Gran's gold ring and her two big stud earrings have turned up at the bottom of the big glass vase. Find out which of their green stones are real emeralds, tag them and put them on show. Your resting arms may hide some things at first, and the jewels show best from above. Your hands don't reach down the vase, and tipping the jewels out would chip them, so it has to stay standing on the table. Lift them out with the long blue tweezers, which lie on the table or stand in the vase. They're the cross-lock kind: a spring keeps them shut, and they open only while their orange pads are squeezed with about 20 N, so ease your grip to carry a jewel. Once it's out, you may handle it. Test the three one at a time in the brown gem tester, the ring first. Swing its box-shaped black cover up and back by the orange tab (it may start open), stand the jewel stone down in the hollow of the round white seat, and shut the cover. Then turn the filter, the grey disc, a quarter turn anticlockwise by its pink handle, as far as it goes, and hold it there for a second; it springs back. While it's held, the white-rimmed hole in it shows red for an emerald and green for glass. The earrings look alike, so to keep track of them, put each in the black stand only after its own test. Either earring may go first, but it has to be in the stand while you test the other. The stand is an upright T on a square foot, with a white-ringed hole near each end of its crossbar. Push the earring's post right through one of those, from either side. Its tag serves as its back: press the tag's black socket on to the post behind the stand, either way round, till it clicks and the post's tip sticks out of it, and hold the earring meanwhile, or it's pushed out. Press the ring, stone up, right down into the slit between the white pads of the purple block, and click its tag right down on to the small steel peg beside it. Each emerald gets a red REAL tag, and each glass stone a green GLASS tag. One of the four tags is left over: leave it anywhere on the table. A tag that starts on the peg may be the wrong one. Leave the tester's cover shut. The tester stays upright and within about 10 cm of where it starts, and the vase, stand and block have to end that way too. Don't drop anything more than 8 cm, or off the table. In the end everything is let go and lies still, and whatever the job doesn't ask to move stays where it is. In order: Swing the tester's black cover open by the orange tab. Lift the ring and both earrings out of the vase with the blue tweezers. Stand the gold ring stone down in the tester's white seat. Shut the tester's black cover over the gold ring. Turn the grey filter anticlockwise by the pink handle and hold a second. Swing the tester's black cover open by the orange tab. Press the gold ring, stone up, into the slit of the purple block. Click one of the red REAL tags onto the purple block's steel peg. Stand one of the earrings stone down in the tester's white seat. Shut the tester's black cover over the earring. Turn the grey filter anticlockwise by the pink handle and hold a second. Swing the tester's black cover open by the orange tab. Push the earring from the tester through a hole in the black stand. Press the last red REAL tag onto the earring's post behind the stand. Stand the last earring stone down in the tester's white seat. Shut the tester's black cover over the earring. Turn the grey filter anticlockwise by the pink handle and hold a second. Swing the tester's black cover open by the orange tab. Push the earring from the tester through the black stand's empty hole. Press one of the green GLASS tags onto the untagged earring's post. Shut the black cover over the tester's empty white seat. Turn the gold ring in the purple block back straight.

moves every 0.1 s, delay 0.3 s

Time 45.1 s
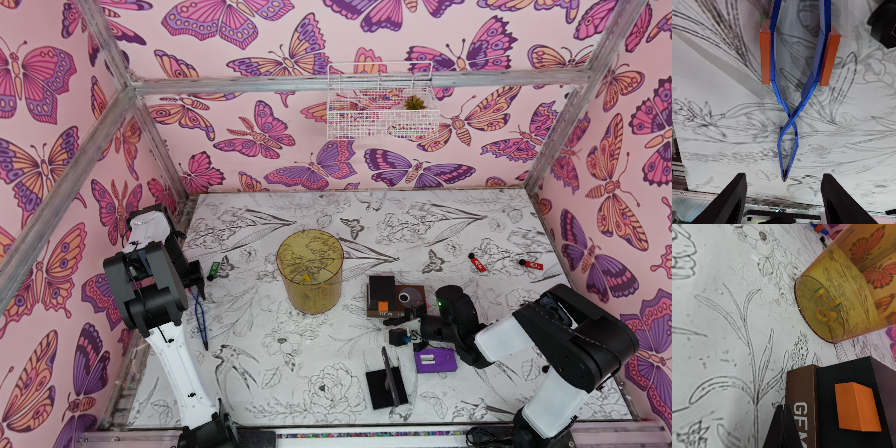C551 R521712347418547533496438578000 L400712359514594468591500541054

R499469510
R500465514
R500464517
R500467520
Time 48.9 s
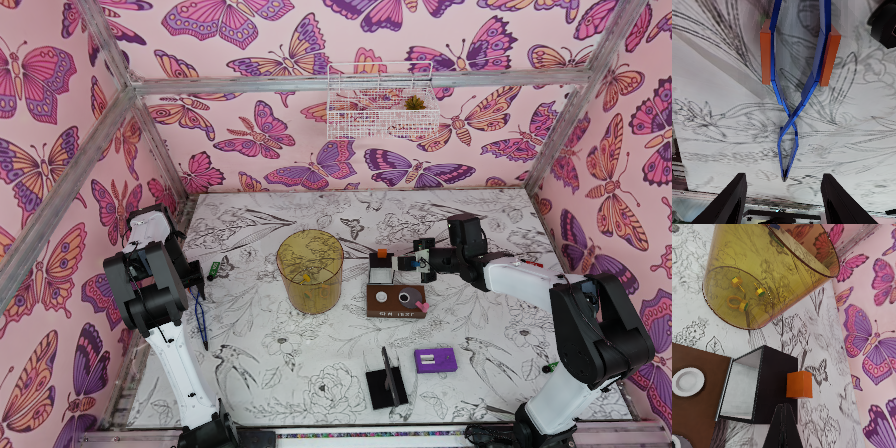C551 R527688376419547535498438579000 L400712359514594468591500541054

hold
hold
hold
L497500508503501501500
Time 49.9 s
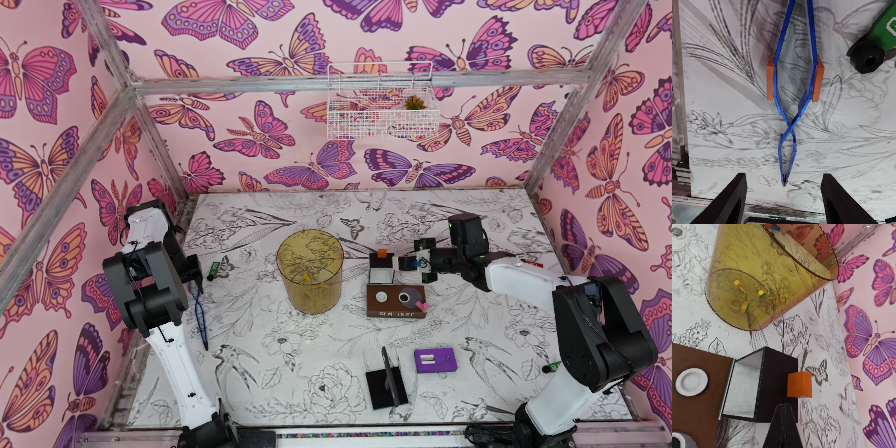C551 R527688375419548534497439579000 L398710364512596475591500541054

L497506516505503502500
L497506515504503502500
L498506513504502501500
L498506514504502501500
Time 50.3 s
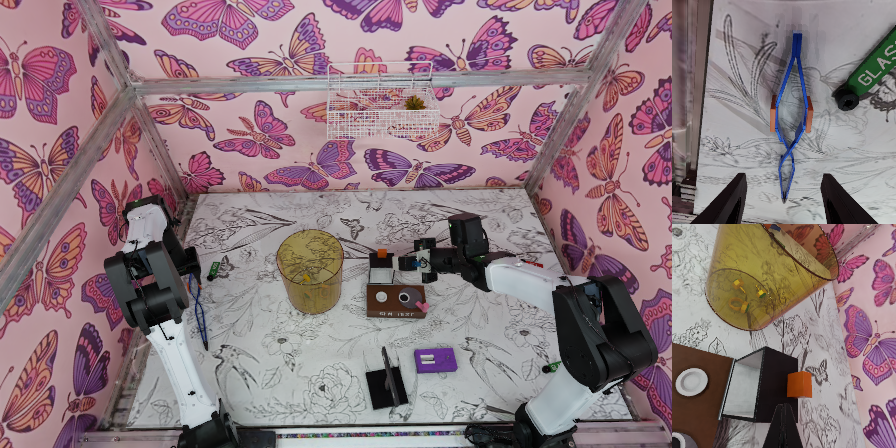C551 R527688375419548534497439579000 L395710370508598482591500541054

L498506514504502501500
L498507514503502501500
L499507510502502501500
L500507508
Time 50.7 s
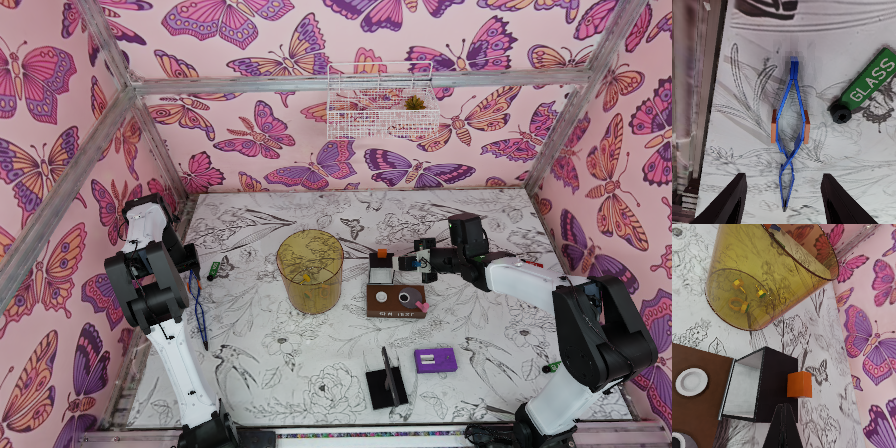C551 R527688375419548534497439579000 L394710373507599486591500540054

L501506505
L502506504
L502506504
L502506504
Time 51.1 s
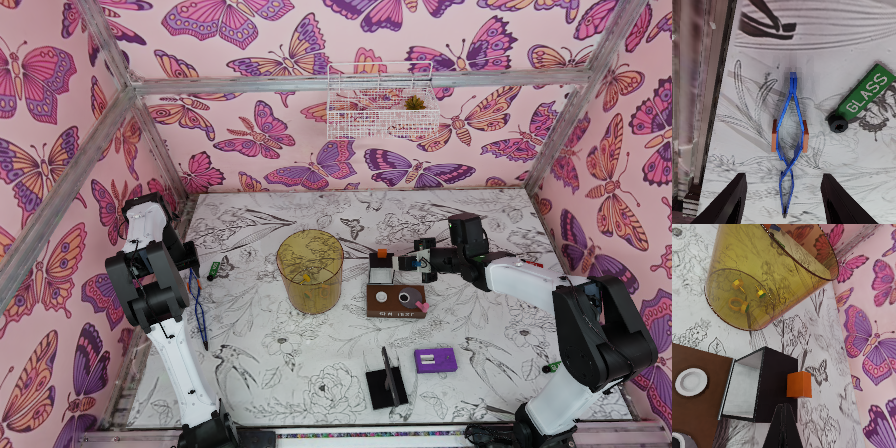C551 R527688375419548534497439579000 L393710375506599488591500540054

L502506504
L502504503
L502502502
L501499502
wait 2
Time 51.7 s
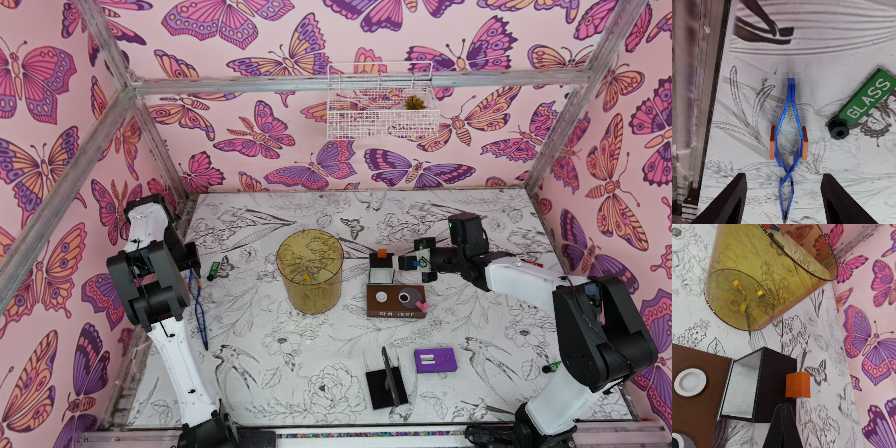C551 R527688375419547534498439579000 L393712376506599487592500539054

hold
hold
hold
L501504498497500499500
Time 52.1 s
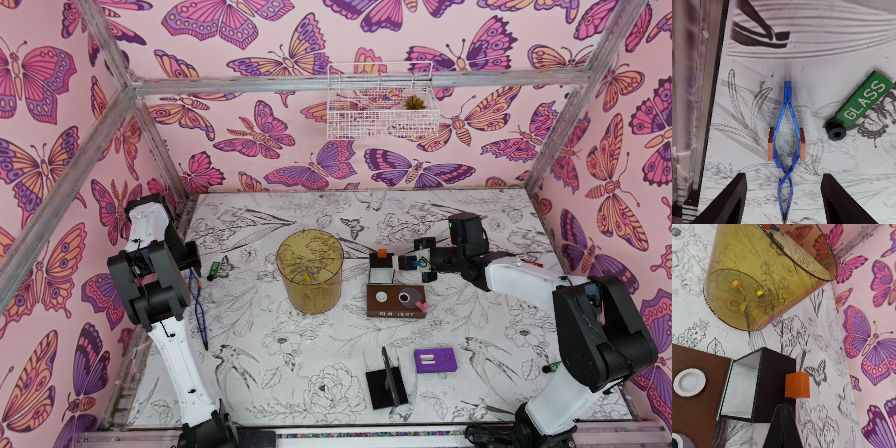C551 R527688375419547534498439579000 L393712376506599488592499539054

L502508498495500498500
L503514496492501496500
L505518493489501495500
L506517490489501495500
L505511490491500496500
L505506490493500497500
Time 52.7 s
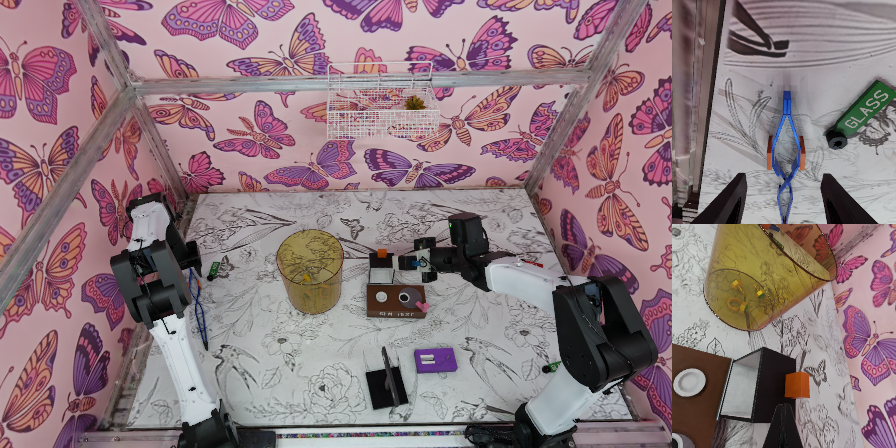C551 R527688375419547534498439579000 L393714378507599485592499539054

L503505493495500498500
L503507494496500498500
L503509494495500498500
L503509494496500499500
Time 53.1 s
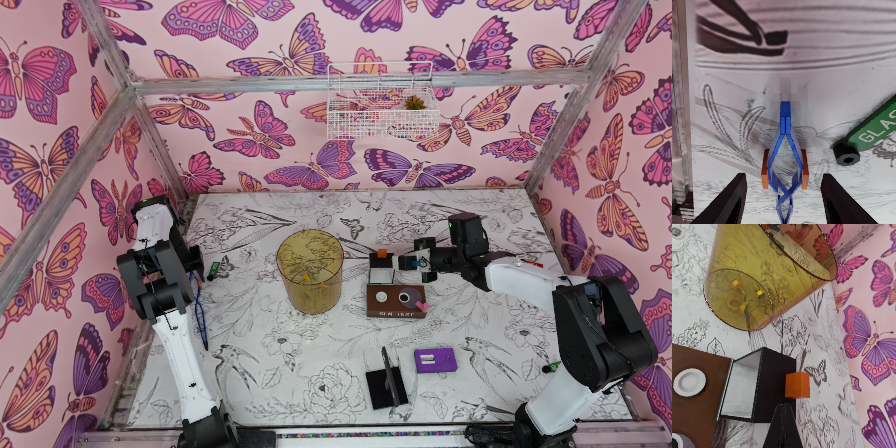C551 R527688375419547534498439579000 L394718377510597478592499538054

L503508495496500499500
L503505495497500499500
L502505495
L502504495
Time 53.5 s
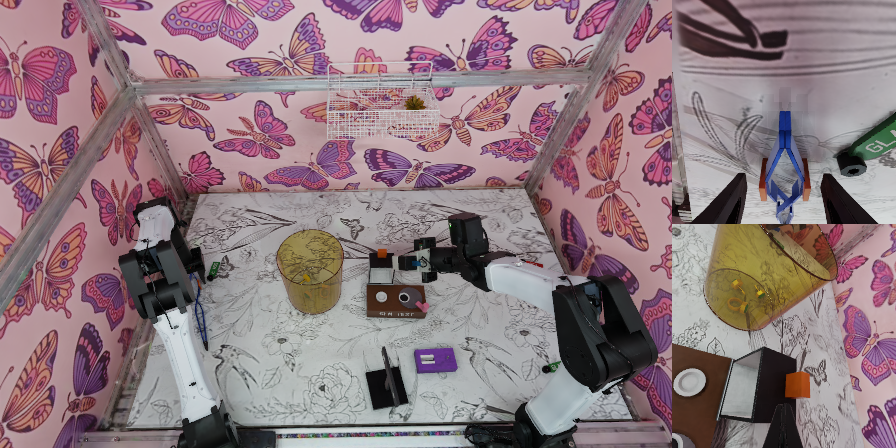C551 R527688375419547534498439579000 L394721376510597477592499538054

L502503495
L502503495
L501503495
L501503495
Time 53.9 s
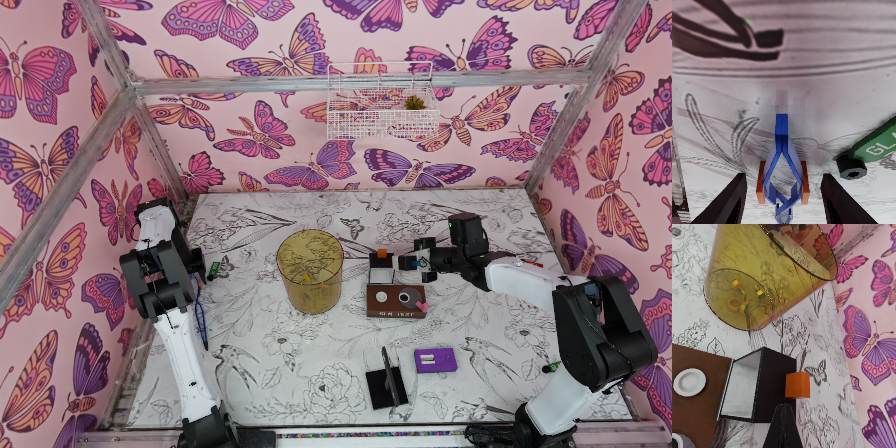C551 R527688375419547534498439579000 L394721376510597476593499538054

L501503495
L502502496
L501501496
L501501496
L501501497
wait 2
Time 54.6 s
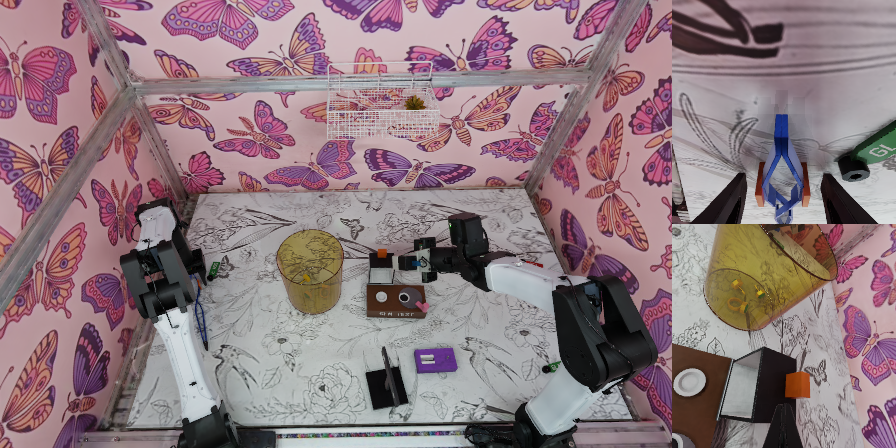C551 R527688375419547534498439579000 L395722376511596475593499538054

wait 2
L499499500500500500495
L499499500500500500495
L499499501500500500494
L499499501501500500494
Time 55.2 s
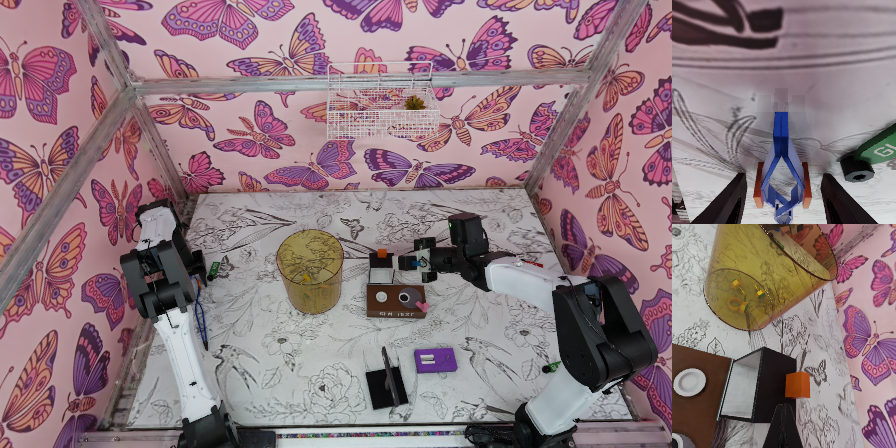C551 R527688375419547534498439579000 L395722375511596474592499538052

L499499502501500500494
L499499502501500500494
L499499502501500501494
L499499502501500501494
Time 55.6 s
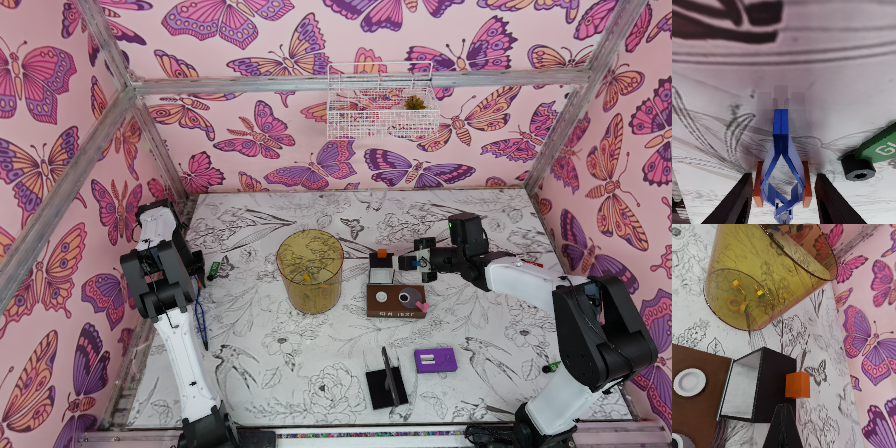C551 R527688375419547534498439579000 L395722375512596473592499538044

L499499502501500501494
L499499502501500500494
L499499502501500500494
L499499502501500500494
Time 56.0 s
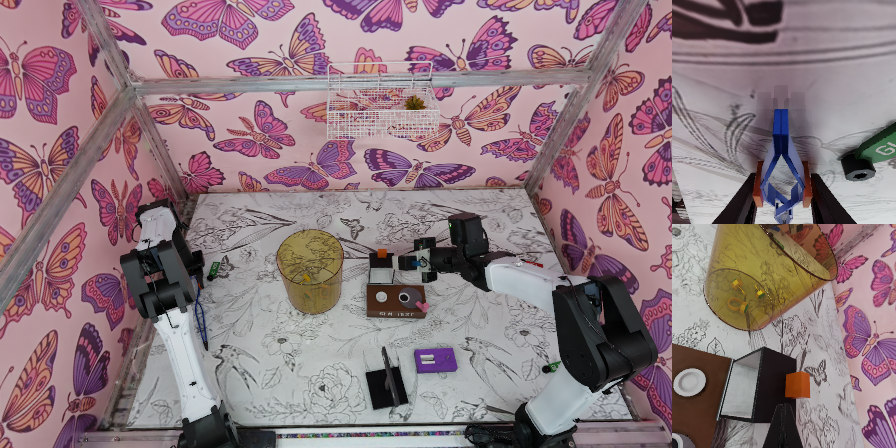C551 R527688375419547534498439579000 L395722375512596473592499538036

L500499502501500500495
L499499502501500500495
L499499502501500501507
hold
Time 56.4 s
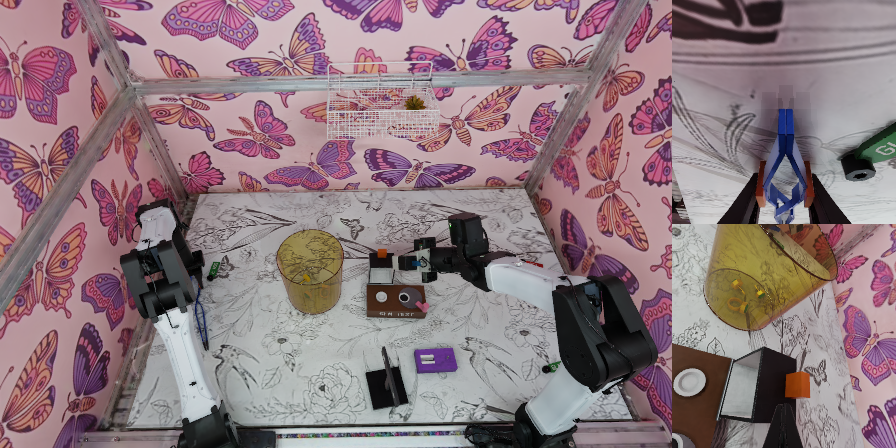C551 R527688375419547534498439579000 L395722375512596473593499538032

hold
hold
L500497501502500501490
L500493501
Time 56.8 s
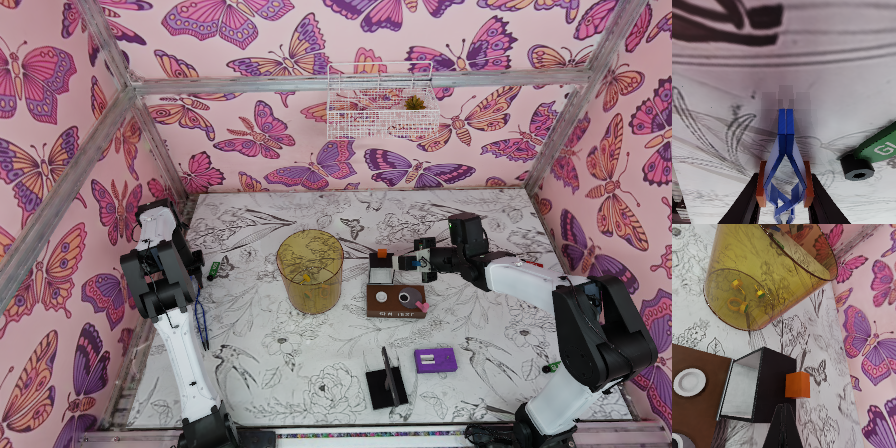C551 R527688375419547534498439579000 L395722375511596474593499538032

L501484501506500502482
L502474501509500503482
L506458503514502503484
L509443508518503504491
L517432512522506503491
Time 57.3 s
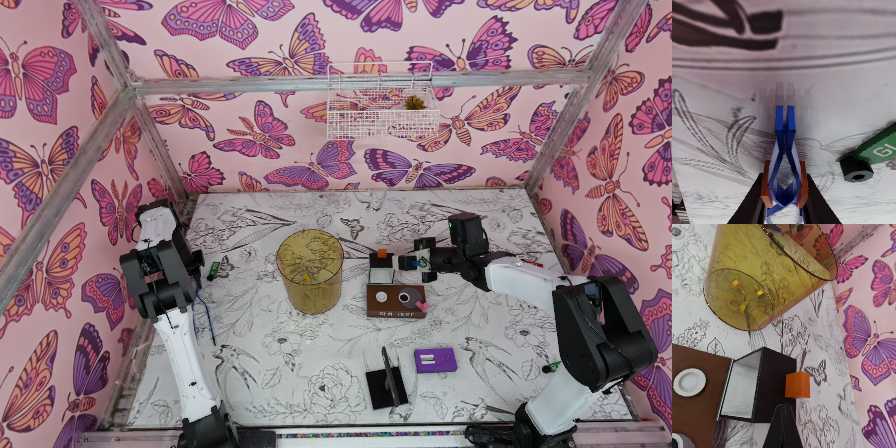C551 R527688375419547534498439579000 L395722375511596475592499538025

L525428514524509502491
L532429514524511500490
L535431514524512499490
L536432514524512498490
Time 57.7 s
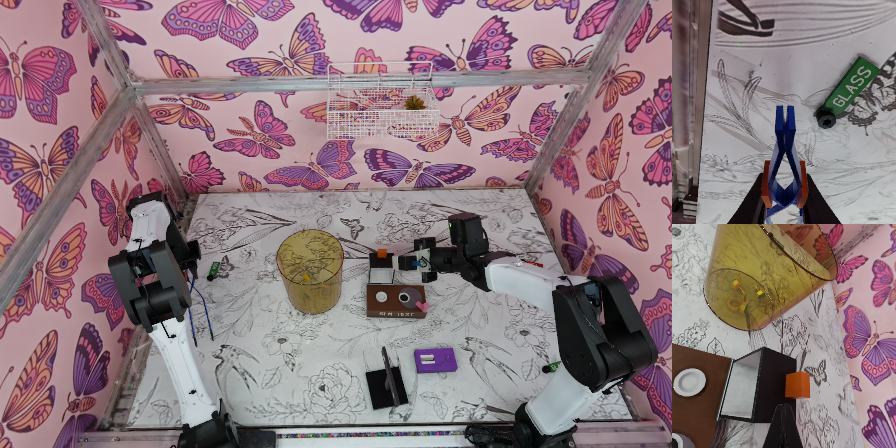C551 R527688375419547534498439579000 L397707376506599490593498536024

L536432513524512498490
L536431512525512498490
L536429513525512498490
L536426514527513498490
